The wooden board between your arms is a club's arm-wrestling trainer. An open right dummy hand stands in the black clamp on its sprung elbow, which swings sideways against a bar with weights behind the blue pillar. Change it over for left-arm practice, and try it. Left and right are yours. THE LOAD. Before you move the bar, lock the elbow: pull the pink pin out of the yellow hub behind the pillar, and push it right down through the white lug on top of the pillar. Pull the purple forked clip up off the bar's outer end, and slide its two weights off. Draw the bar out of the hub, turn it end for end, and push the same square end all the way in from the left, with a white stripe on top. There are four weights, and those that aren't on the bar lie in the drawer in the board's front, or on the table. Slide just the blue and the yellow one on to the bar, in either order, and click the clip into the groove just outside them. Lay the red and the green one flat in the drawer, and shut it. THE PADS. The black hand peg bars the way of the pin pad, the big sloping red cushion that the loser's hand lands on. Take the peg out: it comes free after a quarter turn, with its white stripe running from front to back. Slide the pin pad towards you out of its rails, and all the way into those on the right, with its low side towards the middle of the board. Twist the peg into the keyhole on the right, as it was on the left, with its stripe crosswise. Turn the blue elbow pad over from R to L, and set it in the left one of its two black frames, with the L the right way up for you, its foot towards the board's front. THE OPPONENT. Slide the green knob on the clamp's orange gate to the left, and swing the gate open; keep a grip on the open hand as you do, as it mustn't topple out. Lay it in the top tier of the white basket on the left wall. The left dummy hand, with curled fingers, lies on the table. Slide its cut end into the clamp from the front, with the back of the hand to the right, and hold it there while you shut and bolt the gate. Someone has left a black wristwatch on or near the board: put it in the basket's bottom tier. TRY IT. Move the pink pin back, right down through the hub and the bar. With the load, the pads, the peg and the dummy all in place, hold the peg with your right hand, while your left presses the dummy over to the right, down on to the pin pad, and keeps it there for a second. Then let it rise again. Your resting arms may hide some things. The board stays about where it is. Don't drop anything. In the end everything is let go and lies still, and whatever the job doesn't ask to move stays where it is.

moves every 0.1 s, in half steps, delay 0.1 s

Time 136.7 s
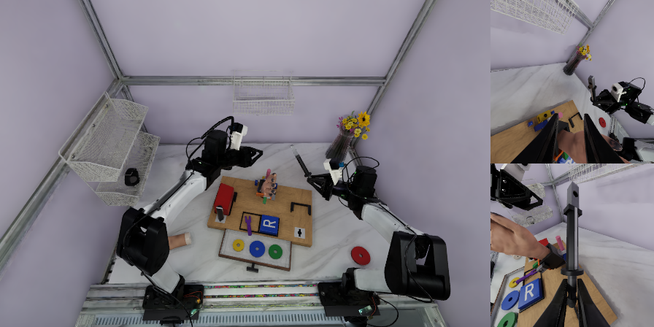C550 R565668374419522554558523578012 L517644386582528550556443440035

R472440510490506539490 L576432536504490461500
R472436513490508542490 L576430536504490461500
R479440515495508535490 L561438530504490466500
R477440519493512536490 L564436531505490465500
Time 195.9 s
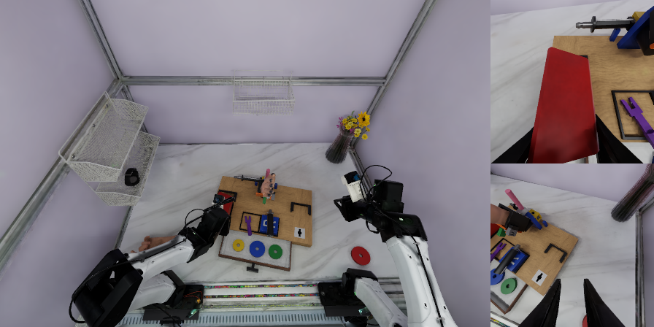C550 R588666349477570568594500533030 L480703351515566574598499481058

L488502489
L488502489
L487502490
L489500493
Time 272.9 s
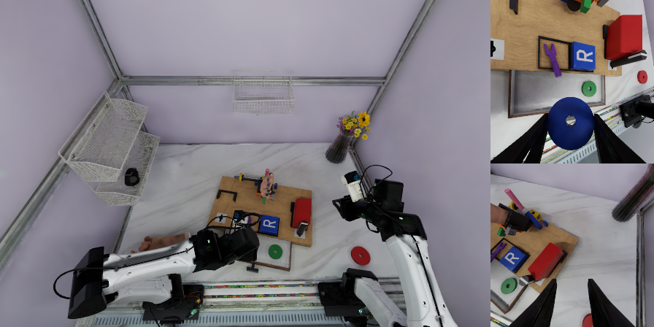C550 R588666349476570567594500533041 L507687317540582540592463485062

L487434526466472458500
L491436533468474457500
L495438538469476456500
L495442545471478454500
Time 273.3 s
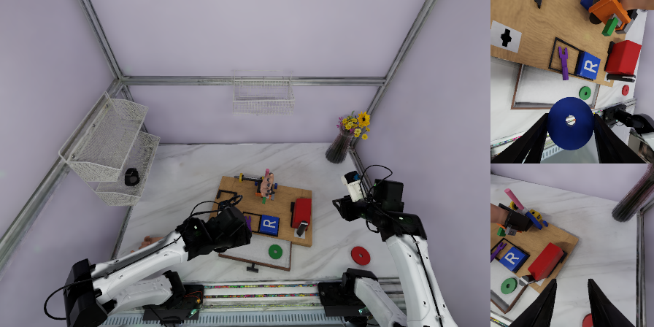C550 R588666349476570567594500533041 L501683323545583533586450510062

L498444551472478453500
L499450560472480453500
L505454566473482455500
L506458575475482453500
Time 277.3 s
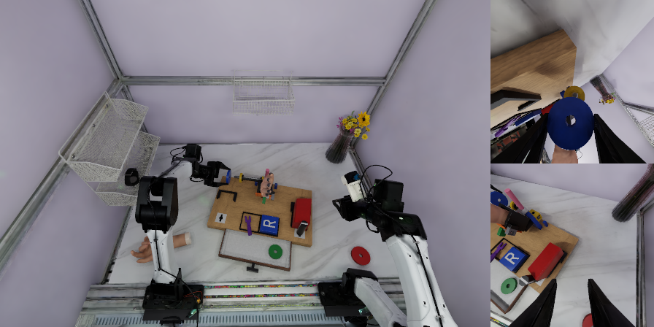C550 R588666349476570567594500533041 L485695394580556522513448585062

L501494502
hold
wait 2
L502512509
L504524517
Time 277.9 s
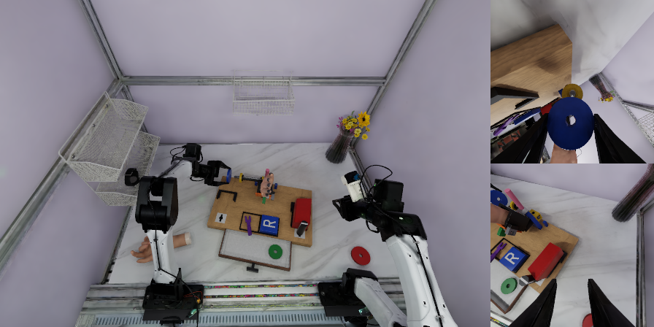C550 R588666349476570567594500533041 L486694394581555522513448584062

L504526517
L505534519
L506534513
L507530515
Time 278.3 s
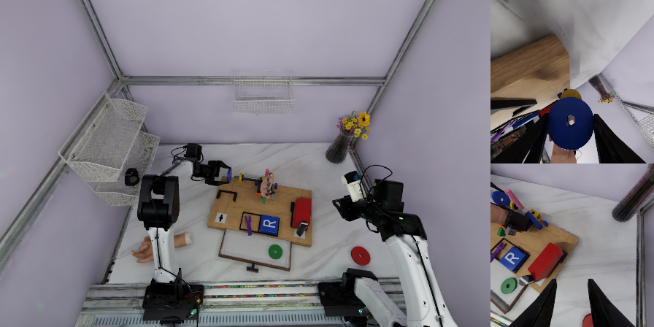C550 R588666349476570567594500533041 L486697397581554522512447584062

L507526515
L507520512
L509518508
L512520506
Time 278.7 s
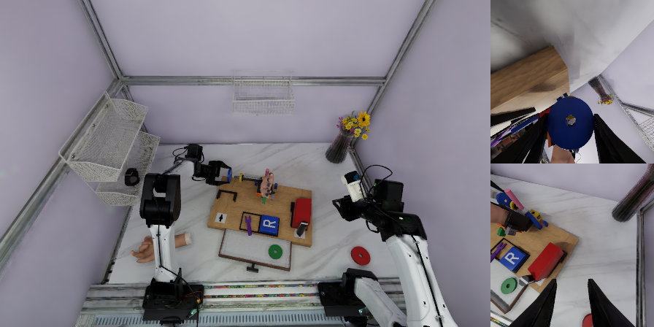C550 R588666349476570567594500533041 L486699399581554523512447584062

L515520506
L518520503
L517518502
L513514500
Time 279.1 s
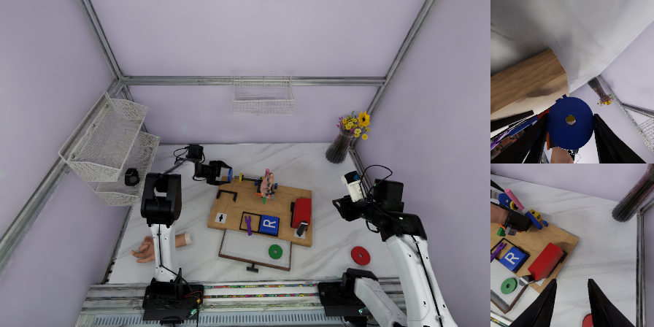C550 R588666349476570567594500533041 L487700400581554523511447584062

L508514501
L506516501
L506516501
L506516501
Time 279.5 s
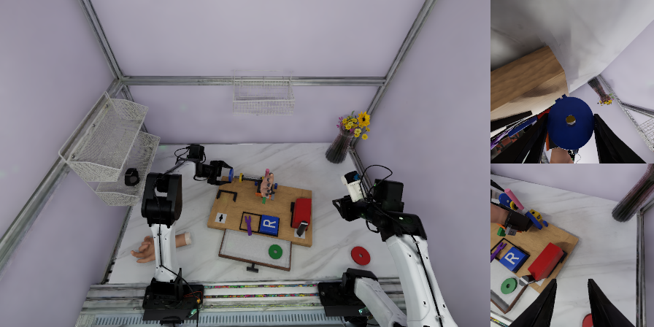C550 R588666349476570567594500533041 L488700400581553523511447584062

L504514499
L503510500
L498506501
L497504503
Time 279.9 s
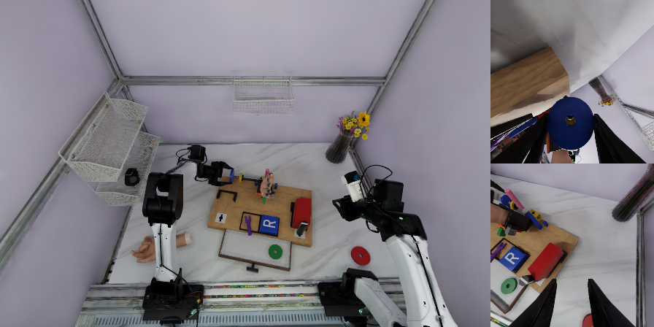C550 R588666349476570567594500533041 L489701399581554522512447584062

L497502503
hold
L501500502
L504500499
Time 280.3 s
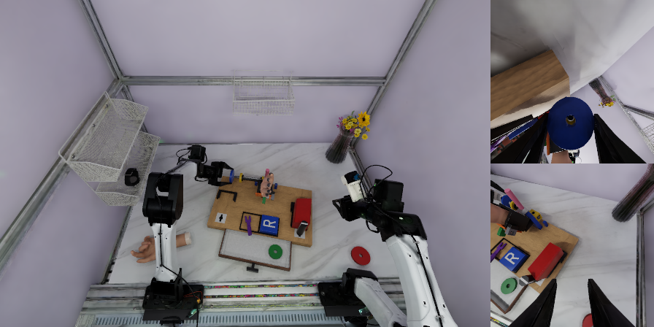C550 R588666349476570567594500533041 L488702400581555522512447584062

L509500498
L510500497
L512500496
L512500496
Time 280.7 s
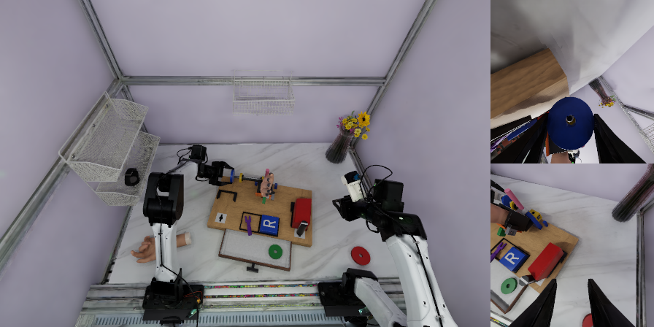C550 R588666349476570567594500533041 L489702400580555523512447584062

L511500494
L511500494
L508500494
L506500495
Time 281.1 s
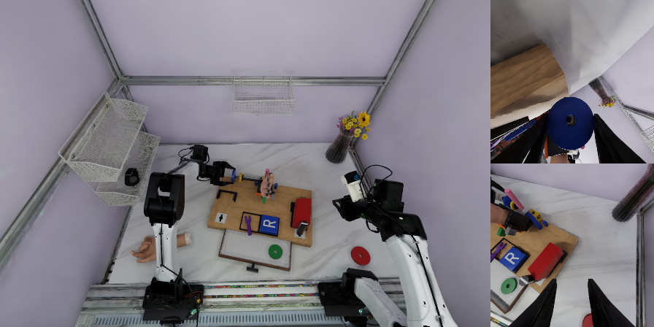C550 R588666349476570567594500533041 L491702400580555523512447584062

L503500495
L503500495
L503500495
L503500495
L502500493
L502500493
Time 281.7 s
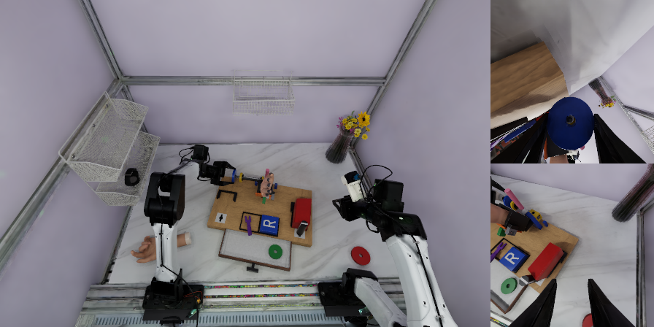C550 R588666349476570567594500533041 L491702400580555523512447584062

L502500493
L501498494
L501498494
L501498494
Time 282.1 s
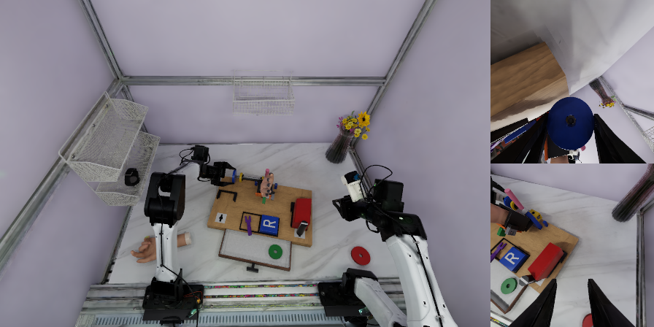C550 R588666349476570567594500533041 L491702400580555523512447584062

L499496496
L499498496
L506496495
L515496493
L519496492
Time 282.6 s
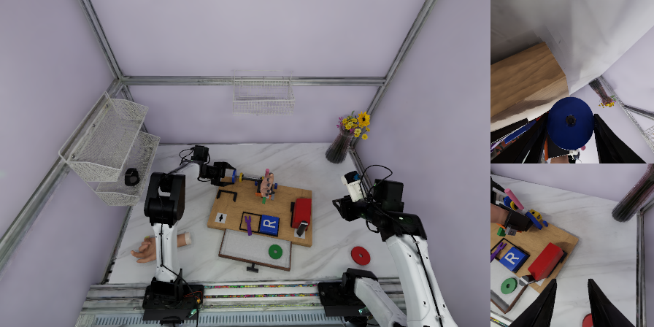C550 R588666349476570567594500533041 L491702400581555523512447584062

L525496493
L523498494
L517498496
L512498498
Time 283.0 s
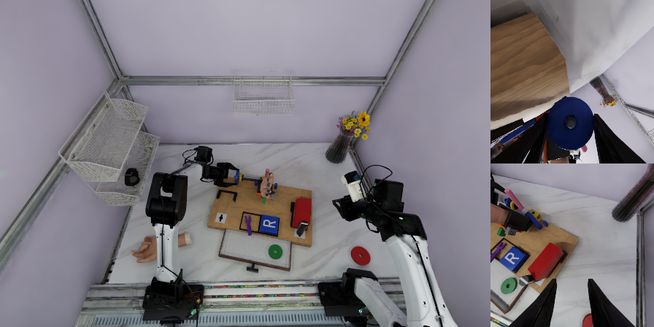C550 R588666349476570567594500533041 L495702398581554522513447584062

L508498501
L506498501
hold
hold
